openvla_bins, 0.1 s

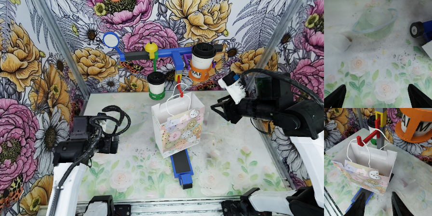R 197 -12 581, -57 -10 82, 73 -52 44, 39. L -235 140 694, 6 9 99, 99 9 -7, 94. Camera 860, 0 -64 -77

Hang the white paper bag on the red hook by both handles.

128 128 128 128 128 128 108 128 128 128 128 128 128 255
